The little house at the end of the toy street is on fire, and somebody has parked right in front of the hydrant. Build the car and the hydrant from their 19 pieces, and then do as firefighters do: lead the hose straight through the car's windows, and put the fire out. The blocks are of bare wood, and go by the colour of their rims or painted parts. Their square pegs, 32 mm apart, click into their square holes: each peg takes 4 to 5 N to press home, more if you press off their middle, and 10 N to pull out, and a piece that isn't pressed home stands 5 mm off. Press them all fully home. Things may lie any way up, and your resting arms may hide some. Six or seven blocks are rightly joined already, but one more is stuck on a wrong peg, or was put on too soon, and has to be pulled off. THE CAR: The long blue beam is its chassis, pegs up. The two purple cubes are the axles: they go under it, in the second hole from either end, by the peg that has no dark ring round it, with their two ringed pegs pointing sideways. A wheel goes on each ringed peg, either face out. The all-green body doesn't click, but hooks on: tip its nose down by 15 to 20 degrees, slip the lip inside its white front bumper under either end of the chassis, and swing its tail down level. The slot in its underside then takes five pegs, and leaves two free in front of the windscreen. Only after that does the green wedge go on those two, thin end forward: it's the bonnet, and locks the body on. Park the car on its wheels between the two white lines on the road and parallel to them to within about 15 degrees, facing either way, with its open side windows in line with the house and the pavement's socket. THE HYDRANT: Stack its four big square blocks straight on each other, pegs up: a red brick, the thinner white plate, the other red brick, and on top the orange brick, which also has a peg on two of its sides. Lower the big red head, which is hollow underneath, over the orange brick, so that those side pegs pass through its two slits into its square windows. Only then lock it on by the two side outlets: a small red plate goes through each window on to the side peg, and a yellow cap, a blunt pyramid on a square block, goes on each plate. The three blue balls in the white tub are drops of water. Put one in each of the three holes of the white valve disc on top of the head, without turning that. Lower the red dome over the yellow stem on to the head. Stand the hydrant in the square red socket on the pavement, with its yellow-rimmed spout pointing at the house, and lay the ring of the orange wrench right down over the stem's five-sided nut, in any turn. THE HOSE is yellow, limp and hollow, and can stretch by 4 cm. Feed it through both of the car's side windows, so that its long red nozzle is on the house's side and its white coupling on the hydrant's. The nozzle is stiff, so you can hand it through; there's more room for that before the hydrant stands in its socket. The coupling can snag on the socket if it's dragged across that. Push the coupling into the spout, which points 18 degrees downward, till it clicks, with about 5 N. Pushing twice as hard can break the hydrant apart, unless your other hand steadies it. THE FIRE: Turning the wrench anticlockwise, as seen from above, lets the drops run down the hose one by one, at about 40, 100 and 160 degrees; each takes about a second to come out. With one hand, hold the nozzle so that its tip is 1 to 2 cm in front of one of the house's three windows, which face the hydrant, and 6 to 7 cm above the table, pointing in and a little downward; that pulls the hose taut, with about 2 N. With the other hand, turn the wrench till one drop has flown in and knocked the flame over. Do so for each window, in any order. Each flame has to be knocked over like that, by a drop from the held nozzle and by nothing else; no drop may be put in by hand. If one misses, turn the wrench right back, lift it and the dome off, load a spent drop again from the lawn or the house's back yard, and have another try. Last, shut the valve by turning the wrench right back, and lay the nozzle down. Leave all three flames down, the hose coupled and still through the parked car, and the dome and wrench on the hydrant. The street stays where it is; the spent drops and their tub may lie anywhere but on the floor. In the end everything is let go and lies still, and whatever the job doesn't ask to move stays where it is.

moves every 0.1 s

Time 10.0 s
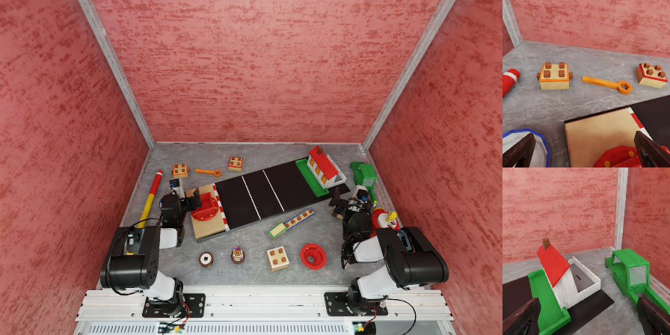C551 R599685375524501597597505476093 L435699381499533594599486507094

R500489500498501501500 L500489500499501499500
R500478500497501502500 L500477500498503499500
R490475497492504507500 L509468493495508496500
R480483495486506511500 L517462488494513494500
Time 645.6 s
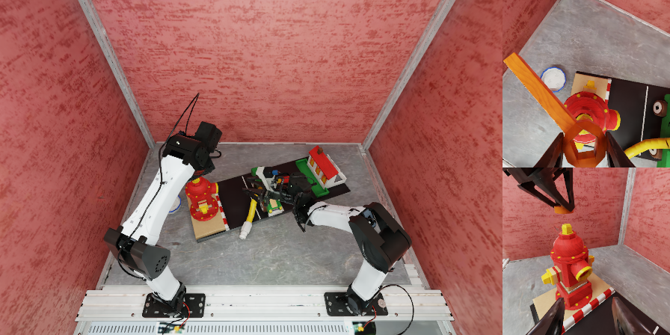C551 R495668369405504531531500595046 L453652371470583547584499555039

L497503501
L497504502503499500490
L497501503504499499490
L497496503506499499490
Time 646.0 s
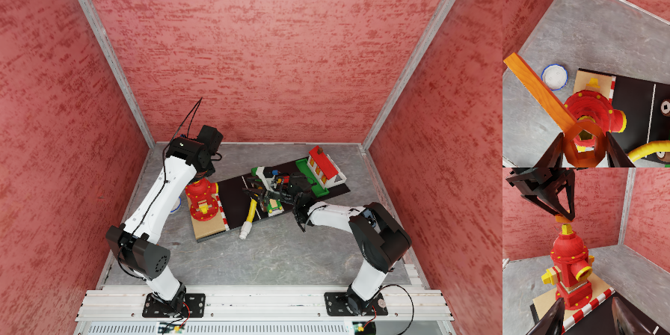C551 R495668369405504531531500595046 L452656371468584544583502555039

L498493502507499498490
L498492501506500498490
L498491501506500498490
L499491502506500499490
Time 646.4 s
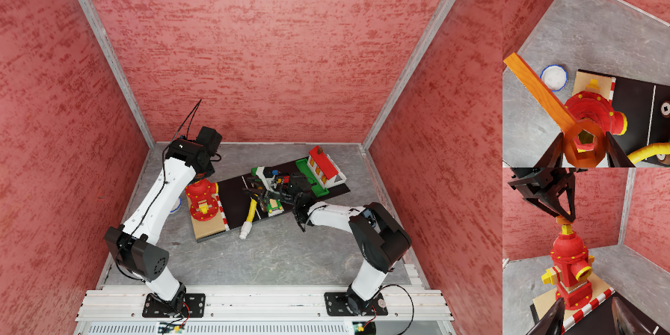C551 R495668369405504531531500595046 L452657371469584545583501556039

L500493501505500499490
L500492501505500499490
L500492500505500499490
L500492500505500499490
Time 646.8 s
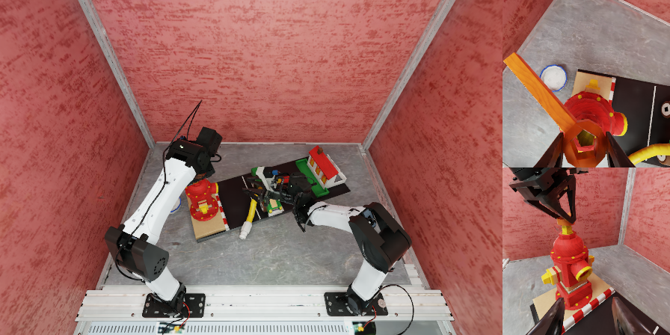C551 R495668369405504531531500595046 L452658371469584545583502556039

L500492500505500499490
L500494500505500499490
L500496499505500498490
L500497499505500498490
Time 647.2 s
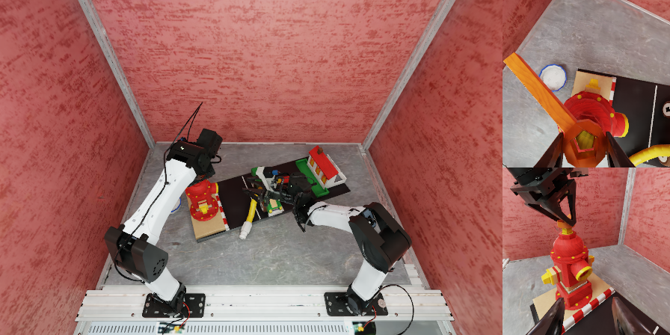C551 R495668369405504531531500595046 L452659371469584545583501556039

L500497498505500499490
L500498497504500499490
L500498497504500499490
L500494499504499499490
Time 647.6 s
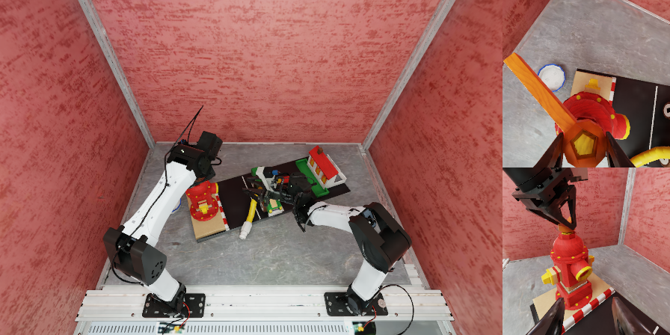C551 R495668369405504531531500595046 L452661371469583546583501556039

L499491500504499499490
L499490500504500499490
L499490500504500499490
L499490500504500499490
L499490500504500499490
L499490500504500499490
L499490500504500499490
L499490500504500499490
L500490500504499499490
L500491500503499499490
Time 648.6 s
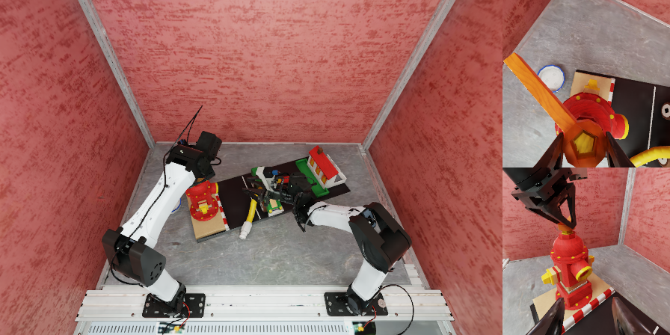C551 R495668369405504531531500595046 L452660371469583547583500555039

L499494500
L499495500
L500495500
L500495500
L500495500
L500495500
L500495500
L499496500
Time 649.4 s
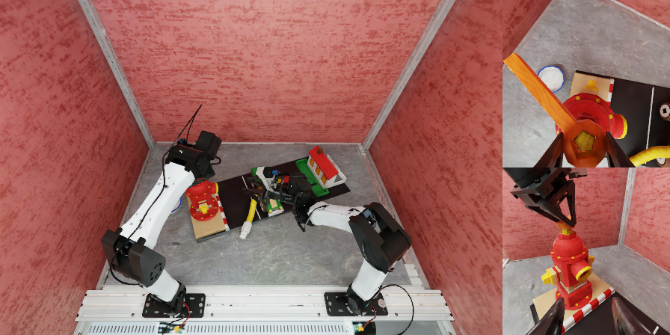C551 R495668369405504531531500595046 L452659371470583548583499555039

L499497500
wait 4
L499503500499500501490
L498506500498500502490
L498507500
L498510500
L498512500
L498513499497500502490
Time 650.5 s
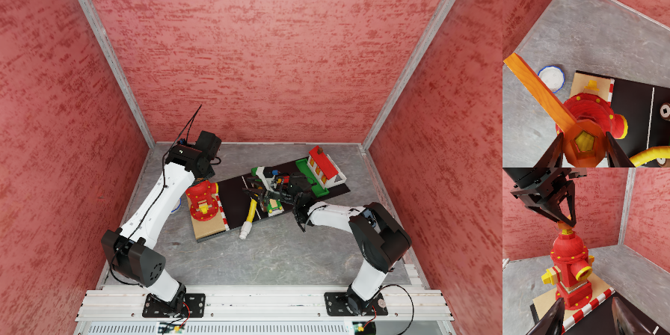C551 R495668369405504531531500595046 L452659371469583547583499556039

L498512499
L498510499
L499511498
L499510498
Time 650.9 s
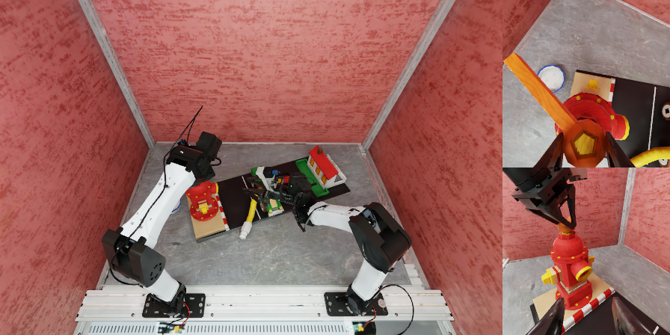C551 R495668369405504531531500595046 L452661371469583547583500556039

L499509498
L499508498
L499508498
L499505499
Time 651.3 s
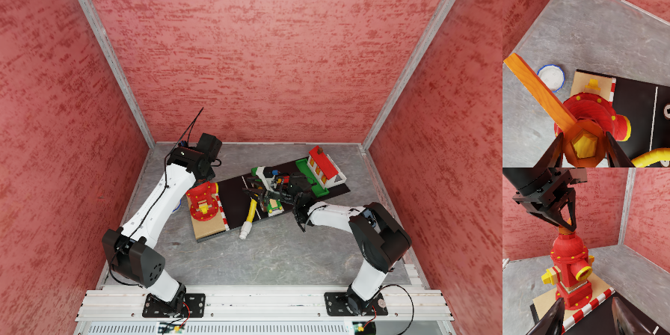C551 R495668369405504531531500595046 L452662371469583547583500556039

L498501499
hold
hold
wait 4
L499500499499500500520
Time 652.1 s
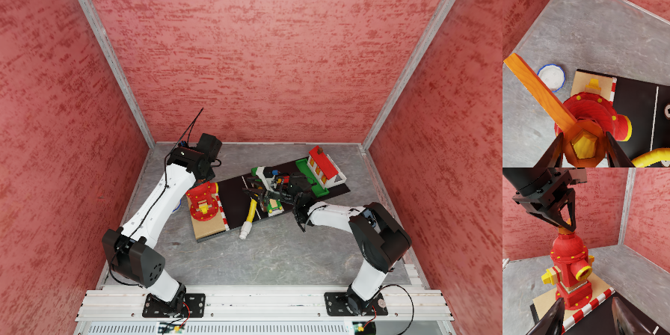C551 R495668369405504531531500595046 L452662371469583546583500556039

L499501500499500500520
L500501501499500500519
L502500502
L503500503
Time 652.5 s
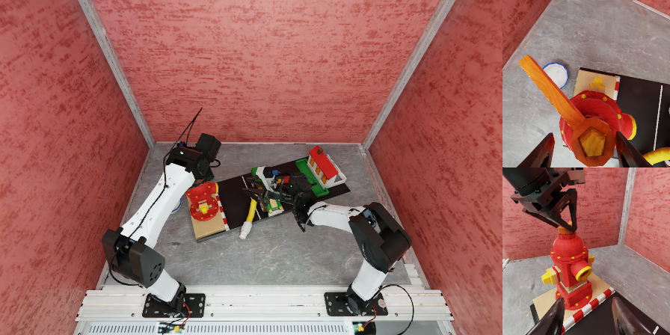C551 R495668369405504531531500595046 L451662370468584544583502556058

L503500504
L503500504
L503500505
L503500505
L504500505
L504500505
L504500505
L504500505
L504501505
L504501505
L504501505
L504501505
L504501505
L504501505
L503501505
L503501504
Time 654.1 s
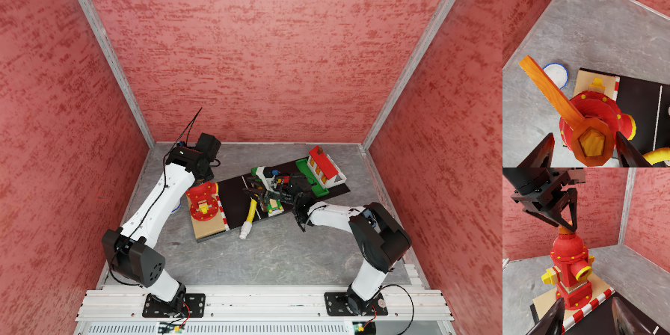C551 R495668369405504531531500595046 L451662370468584545583502556058

L503501503
L503501502
L502501502
L502501502
L502501502
L502501502
L502501502
L502501502
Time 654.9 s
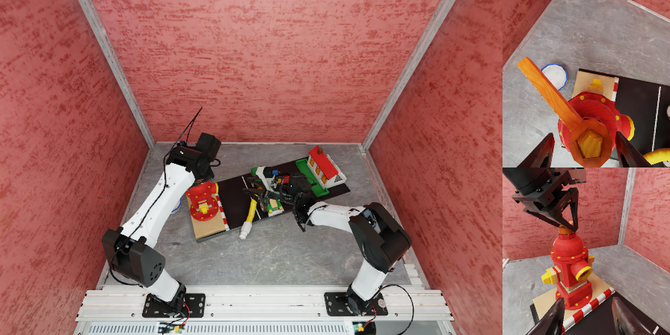C551 R495668369405504531531500595046 L451662370468583545583501556058

L502501501
L502501501
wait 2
R505500503496505501500 L504488496500502500500
R511500507491509502500 L506475491499503500500
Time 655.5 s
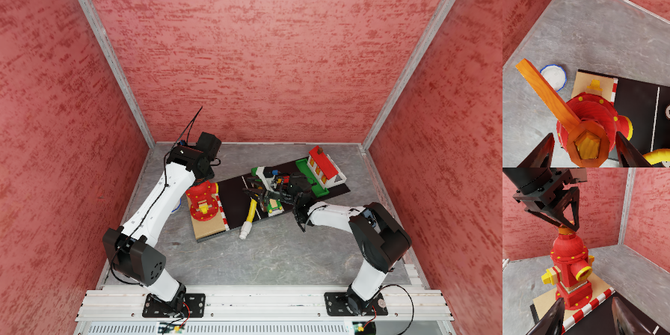C551 R495668369405505532532501595046 L451660371469583546583500556058

R516500510486514503500 L512468484497509500500
R520499513482518504500 L516470475493515500500
R521499515482519504500 L521497471489518501500
R520502515481518503500 L524521472487519501500
